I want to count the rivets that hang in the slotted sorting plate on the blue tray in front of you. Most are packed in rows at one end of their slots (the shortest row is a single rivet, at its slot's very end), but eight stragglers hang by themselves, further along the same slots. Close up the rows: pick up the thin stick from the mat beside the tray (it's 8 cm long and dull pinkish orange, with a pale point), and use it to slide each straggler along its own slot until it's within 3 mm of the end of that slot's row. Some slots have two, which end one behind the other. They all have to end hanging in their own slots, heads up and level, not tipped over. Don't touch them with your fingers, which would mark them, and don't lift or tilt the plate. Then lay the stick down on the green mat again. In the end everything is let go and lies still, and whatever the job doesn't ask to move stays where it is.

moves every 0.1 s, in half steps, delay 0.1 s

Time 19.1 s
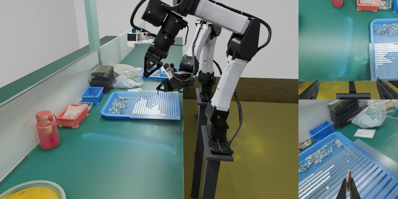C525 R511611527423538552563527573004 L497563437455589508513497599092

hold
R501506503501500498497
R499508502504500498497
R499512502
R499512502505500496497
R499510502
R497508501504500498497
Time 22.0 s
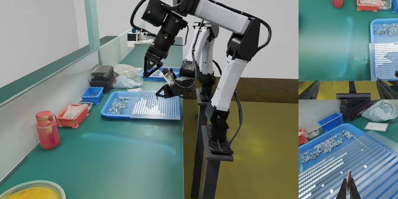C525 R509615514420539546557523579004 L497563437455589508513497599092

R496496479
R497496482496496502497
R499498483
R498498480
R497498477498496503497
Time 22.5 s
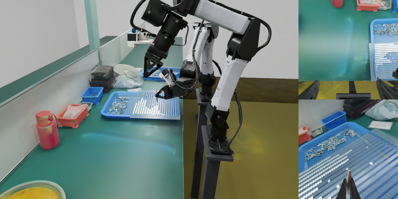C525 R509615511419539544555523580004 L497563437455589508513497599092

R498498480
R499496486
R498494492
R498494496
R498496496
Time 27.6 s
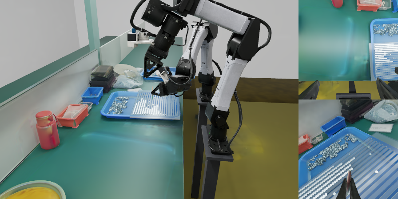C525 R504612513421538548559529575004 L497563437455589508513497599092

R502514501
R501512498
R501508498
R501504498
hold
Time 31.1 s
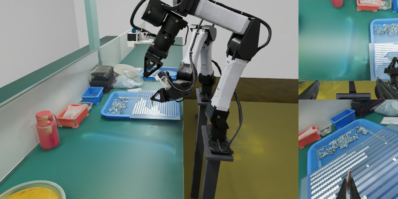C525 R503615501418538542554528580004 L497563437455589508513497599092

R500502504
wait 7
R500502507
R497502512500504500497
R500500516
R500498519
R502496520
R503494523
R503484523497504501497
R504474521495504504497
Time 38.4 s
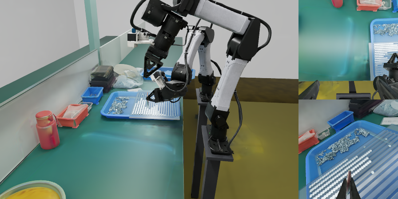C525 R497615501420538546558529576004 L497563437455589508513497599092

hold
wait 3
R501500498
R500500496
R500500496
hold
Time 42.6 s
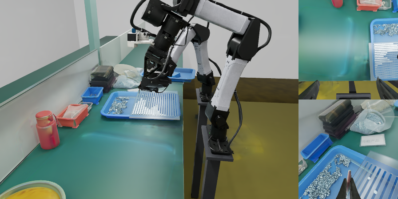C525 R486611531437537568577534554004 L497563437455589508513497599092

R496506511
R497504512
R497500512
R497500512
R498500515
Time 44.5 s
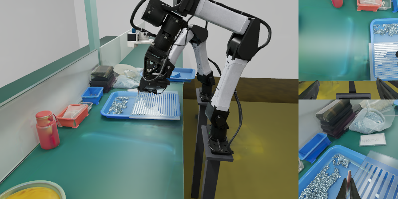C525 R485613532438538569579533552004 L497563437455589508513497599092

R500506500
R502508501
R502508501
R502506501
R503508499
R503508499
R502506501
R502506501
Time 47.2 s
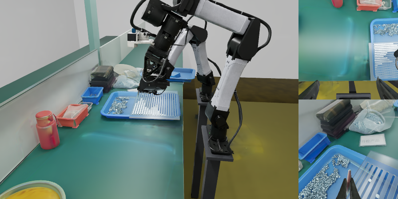C525 R485614532438537569579532553004 L497563437455589508513497599092

R502492501
R500490500
R500492500
R500494500
R500496500
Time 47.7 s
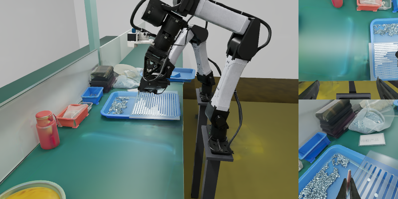C525 R485613532438538569579532553004 L497563437455589508513497599092

R500496500
hold
hold
hold
hold
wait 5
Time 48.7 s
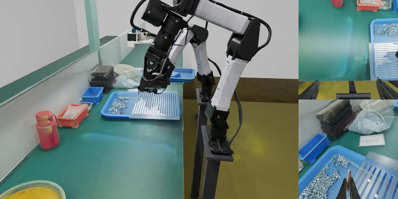C525 R485613532438537569579533553004 L497563437455589508513497599092

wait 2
R498504499
R498508499501500498497
R500510500
R498514499502500497497
R498514499
R500514500
R498514499
R500514500
R500514500
R500514500
R500514500
R499514497
R499510497
R498506499
R497504498
hold
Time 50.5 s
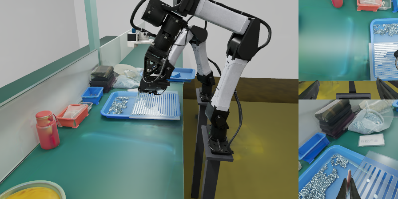C525 R485614532439537570579531553004 L497563437455589508513497599092

hold
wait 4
R499500495498498499497
R501500491
R499500486498496499497
R496500479498494499497
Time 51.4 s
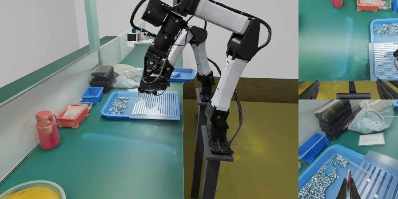C525 R485615532439538570579531553004 L497563437455589508513497599092

R498500473500492500497
R498498468500492500497
R497498466499492502497
R496498465499492502497
R496498467499492502497
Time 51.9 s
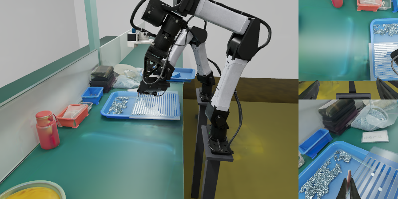C525 R485615528436538567577531556004 L497563437455589508513497599092

R498498468499492502497
R497496466499492502497
R497496463498492503497
R497498463498492503497
R498498468499494502497
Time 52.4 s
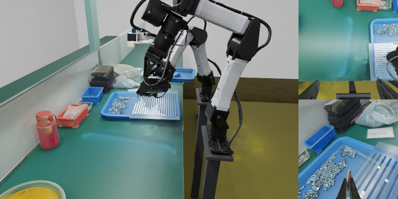C525 R484615522434538564575531559004 L497563437455589508513497599092

R498496476
R499496478498496503497
R499496478498496503497
R499498478
R498498476498494503497
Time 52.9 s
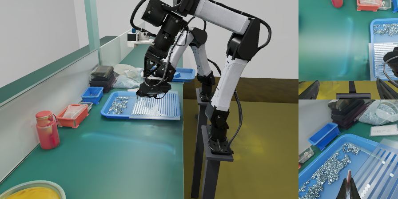C525 R483615519432538562573532560004 L497563437455589508513497599092

R500498477498494503497
R501498482
R501498487
R501498491
R501498491
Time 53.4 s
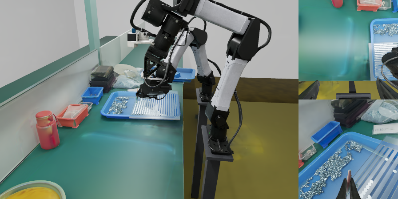C525 R483615517431538561572532562004 L497563437455589508513497599092

R501498491
R501498491
R500498493
R500498496
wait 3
R502494501501500503497
R501490503
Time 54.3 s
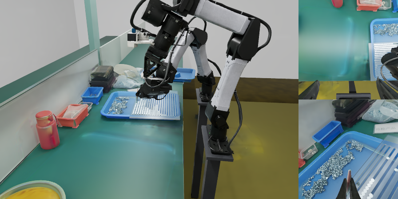C525 R483615516430538560571533562004 L497563437455589508513497599092

R503486507498502503497
R503480511
R503472514497504505497
R507464516496504507497
R509464524495504509497
R513464533496506507497
R517472541498506503497
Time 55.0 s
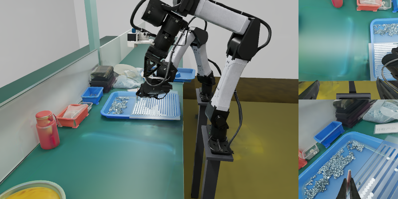C525 R484613516429538560571534562004 L497563437455589508513497599092

R517480541499508502497
R517484541501508503497
R513486541499508502497
R512486542499508502497
R510484538498508503497
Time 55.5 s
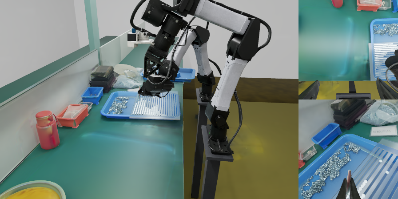C525 R486613519430538561572532562004 L497563437455589508513497599092

R508486533498508503497
R507490530498506503497
R506490529498506503497
R504492528499506502497
R503488525499506502497
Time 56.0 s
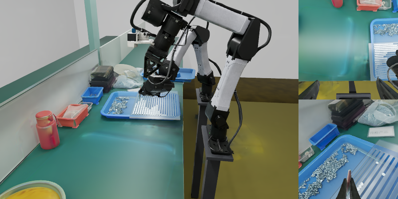C525 R487614521431538561572532561004 L497563437455589508513497599092

R504488524499506502497
R504488524499506502497
R504488524499506502497
R503488523498506503497
R503488518498504503497
R504490512
R503494507
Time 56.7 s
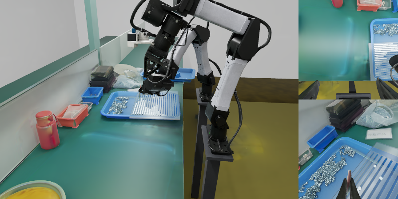C525 R487612523432538563573532560004 L497563437455589508513497599092

R502498504
hold
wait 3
R499500502
hold
R497502501502502501497
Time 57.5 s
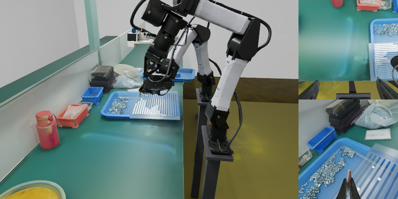C525 R488612524432538563574533559004 L497563437455589508513497599092

R496502500
R496502500
R496502500
R497502498
R497504498
R497504498
R497504498
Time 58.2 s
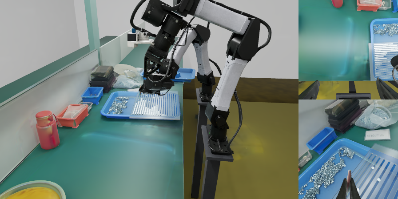C525 R487612524432538563574533559004 L497563437455589508513497599092

R497504498
R497504498
R497504498
R497504498
R498502496
R498500496
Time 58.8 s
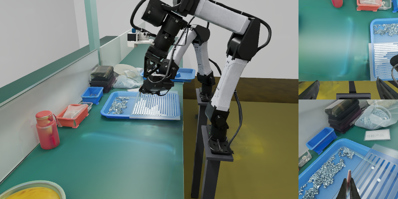C525 R487613524433537564574533559004 L497563437455589508513497599092

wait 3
R500502500
R500504500501500498497
R498504499
hold
hold
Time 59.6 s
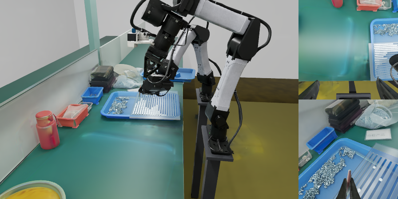C525 R487613524433537564574533559004 L497563437455589508513497599092

R497500501
R496500500
R496500500
hold
R497502501
R497502501
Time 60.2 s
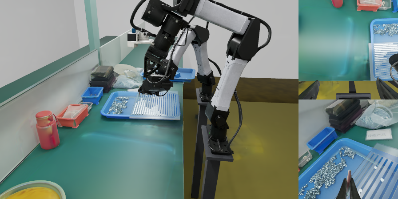C525 R486613523433537564574533559004 L497563437455589508513497599092

R496502500
hold
hold
hold
hold
hold
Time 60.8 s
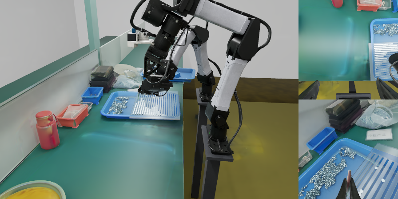C525 R486613523433537564574533559004 L497563437455589508513497599092

R498502499
hold
R497502498497502501497
R497502498
hold
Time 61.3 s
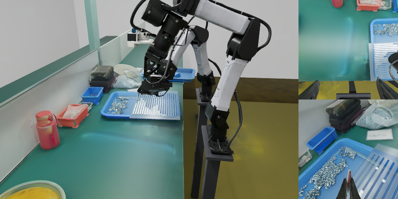C525 R485613523433537564574532559004 L497563437455589508513497599092

hold
hold
hold
hold
R500498500
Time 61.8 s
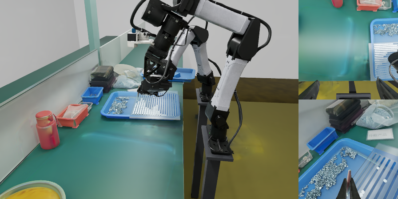C525 R485613523433537564574533558004 L497563437455589508513497599092

R500494500
R499494506
R498494511499502502497
R500496512
R501496510
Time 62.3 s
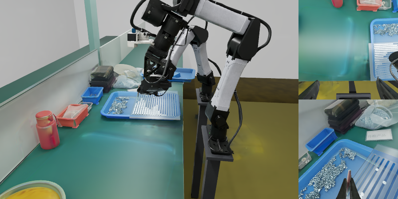C525 R485613525434537565575533557004 L497563437455589508513497599092

R503496511500502500497
R505496510
R505496508
R504496505
R503496502
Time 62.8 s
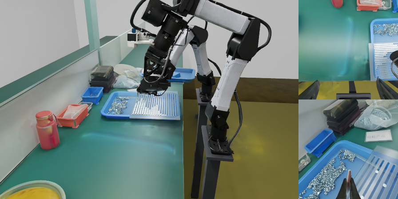C525 R484613526435537566576533556004 L497563437455589508513497599092

R505496503
R505496503
R503496502
R503496502
R505496503
R503496502
R503496502
R502494501
R502496501
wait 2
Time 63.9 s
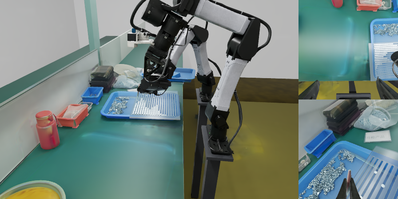C525 R485612526435537566576534556004 L497563437455589508513497599092

hold
R498502499
R499504497
R499508497
R499512497502498497497
R499516497
R498518496
R498518496
R498518496
R499518497
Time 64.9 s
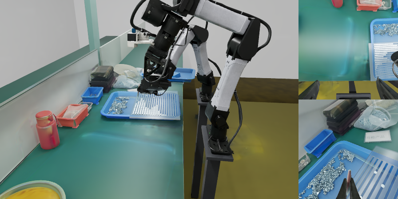C525 R485612526434537566576533556004 L497563437455589508513497599092

R499518497
R499516497
R499516497
R499516497
R499516497
R500512500
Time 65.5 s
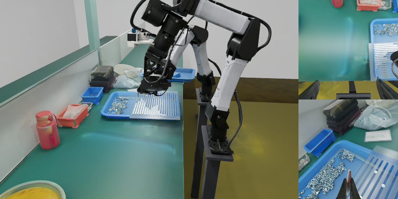C525 R485614526435538566576532557004 L497563437455589508513497599092

R498504499
hold
hold
R500502496
R501502491501498498497
R498502487
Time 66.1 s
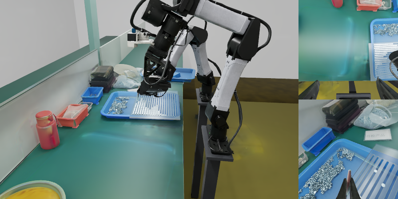C525 R485615526435538566576531557004 L497563437455589508513497599092

R498500485
R497500477499496502497
R496496472496494502497
R496496467496494502497
R498496461496492502497
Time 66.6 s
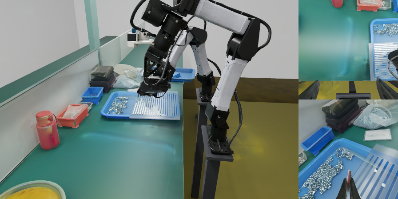C525 R485615526435537566576530558004 L497563437455589508513497599092

R495496457496492502497
R495496457496492502497
R495496457493492503497
R495494462493494503497
R495492466493494503497
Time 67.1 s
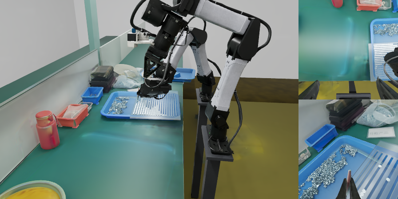C525 R484616521433537564574530560004 L497563437455589508513497599092

R493492465493494503497
R494492468495494504497
R495492466495494504497
R495490466495494504497
R494490471495496504497
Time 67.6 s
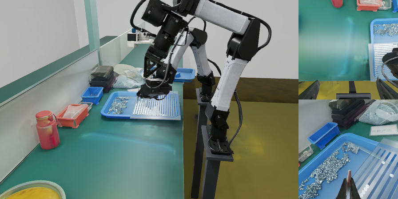C525 R484616519431537563573531561004 L497563437455589508513497599092

R493490473495496504497
R495490478496496502497
R495490481
R495490481
R495490481
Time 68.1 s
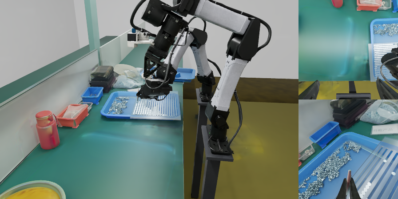C525 R484616517431537562572531562004 L497563437455589508513497599092

R495490485
R497494493
R497496498
R498496499
hold
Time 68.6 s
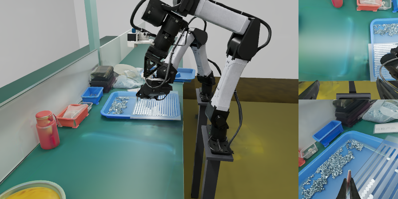C525 R484615515430538560571532563004 L497563437455589508513497599092

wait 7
R499498497
R499498495
R499498495
R499500495
R500500496
hold
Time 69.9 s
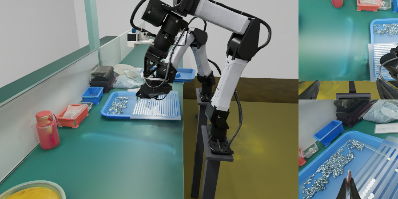C525 R484615515430538560571531563004 L497563437455589508513497599092

hold
hold
hold
hold
hold
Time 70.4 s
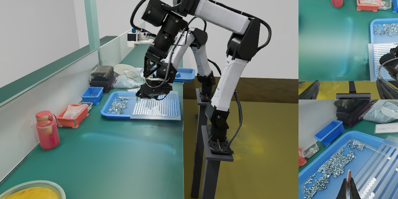C525 R484615514430538560571532563004 L497563437455589508513497599092

hold
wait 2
R500502507
R500502512
R501502517500502500497
R505502522
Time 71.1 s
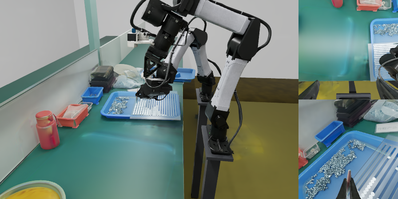C525 R483615514429537560571534562004 L497563437455589508513497599092

R506500525502504497497
R507500527
R509492528501504498497
R509484531500504500497
R508478533
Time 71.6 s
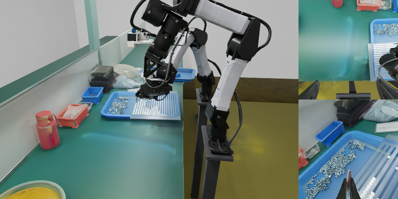C525 R483615515429537560571534562004 L497563437455589508513497599092

R507470530496504502497
R507468527
R508472526
R515470549497506501497
R525464571497510501497
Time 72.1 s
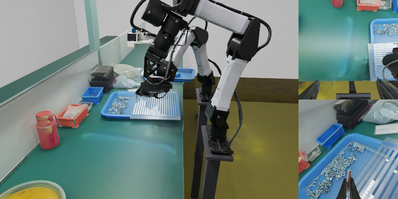C525 R484612516429537560571537561004 L497563437455589508513497599092

R530466593500514500497
R532474599501516498497
R531488591502516497497
R530494586503516495497
R530494579503514495497
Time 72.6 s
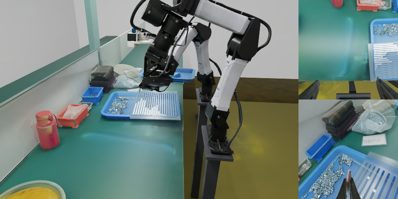C525 R488609532436537567576537553004 L497563437455589508513497599092

R529494571503514495497
R526494558502510497497
R524498549500508496497
R522498546503508495497
R519498542501508494497
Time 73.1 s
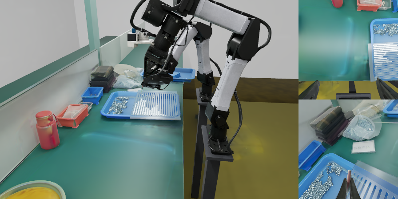C525 R490609540441537572580535548004 L497563437455589508513497599092

R519500537501506494497
R518506532501504494497
R518510525502502492497
R514508520502502492497
R512510519502502492497
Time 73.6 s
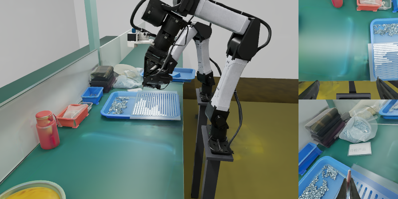C525 R491610543443537573582534546004 L497563437455589508513497599092

R512514519503502490497
R512514519503502490497
R511514516503502490497
R510514518503502490497
R510512518502502492497
R510510518502502492497
R511510516502502492497
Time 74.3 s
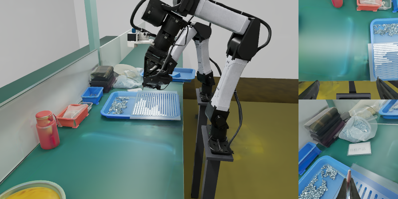C525 R491611543443537574582533546004 L497563437455589508513497599092

R512510514502500492497
R509508508501500494497
R508504507503498495497
hold
hold
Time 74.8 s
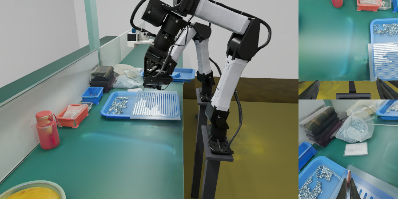C525 R493612545445538575584530546004 L497563437455589508513497599092

R498494499
R497494498
R498494499
R498494499
R500494500
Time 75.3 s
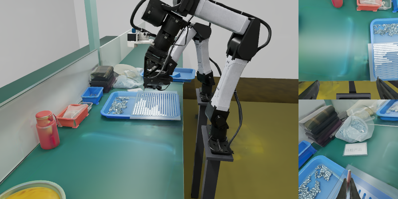C525 R493613545445538574584529547004 L497563437455589508513497599092

R500494500
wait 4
R498500499
R497500498
R495502497
R493502496
R493504496
R493506496
R493506496
